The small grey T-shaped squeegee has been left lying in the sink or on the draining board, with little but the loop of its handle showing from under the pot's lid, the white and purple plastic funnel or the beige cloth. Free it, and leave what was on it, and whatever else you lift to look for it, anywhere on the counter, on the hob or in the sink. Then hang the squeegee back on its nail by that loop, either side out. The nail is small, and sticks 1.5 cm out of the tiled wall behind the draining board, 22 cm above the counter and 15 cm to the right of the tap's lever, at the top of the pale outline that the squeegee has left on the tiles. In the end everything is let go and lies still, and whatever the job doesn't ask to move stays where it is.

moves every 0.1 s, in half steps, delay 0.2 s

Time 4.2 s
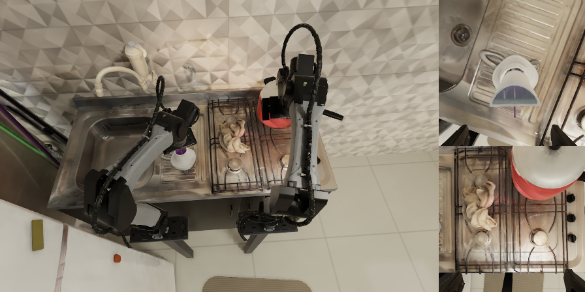C559 R545652372494590543600503507093 L453690363481591537591502542076

L500522524
L500514520
L499512518
L499514516
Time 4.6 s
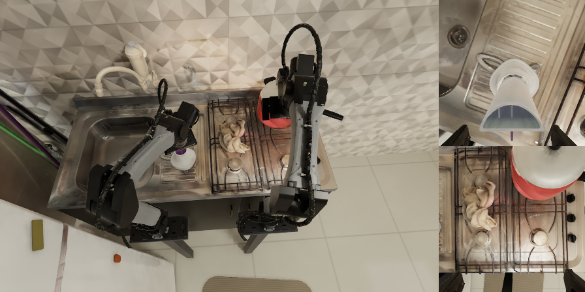C559 R545652372494590543600503507093 L453694365481591537591502542076

L499518516
L500516513
L501512513
L501508513
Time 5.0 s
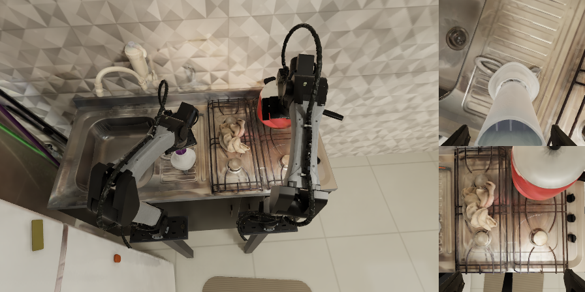C559 R545652372494590543600503507093 L452696366481590538591501542076

L501506511
L502506508
L501506506500502496495
L503504505500502496495
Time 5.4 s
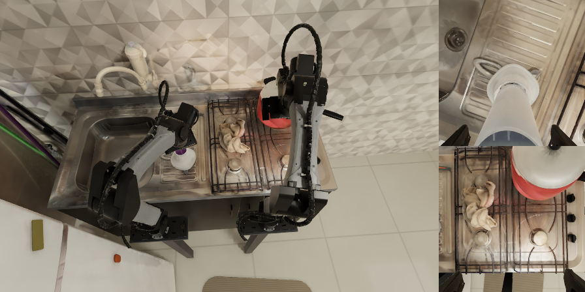C559 R545652372494590543600503507093 L452697367481590539591501542076

L502504504500500496490
L503504503501502497490
L503502503501502497490
L501502502499500498490
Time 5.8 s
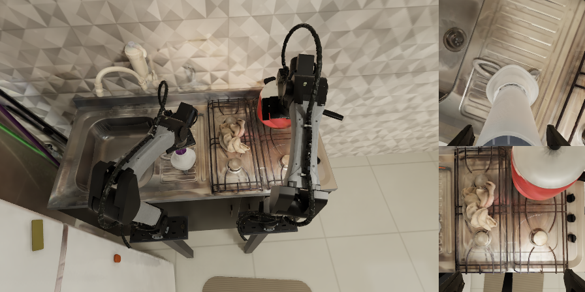C559 R545652372495590543600503507093 L452697368482590539591500542065

L501498502500500500490
L501498502500500500490
L501496502502500499490
L501496502502500499490
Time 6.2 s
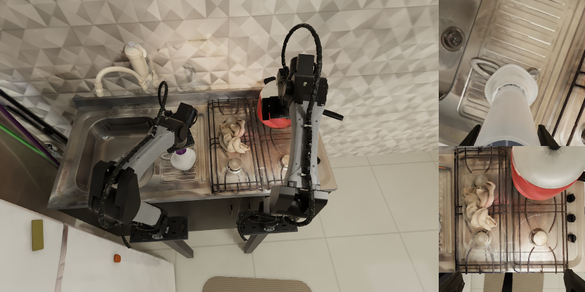C559 R545652372495590543600503507093 L452698368483591539591500541048

L501496502502500499490
L501496502502500499495
L501496502502500499495
L501496502502500499495
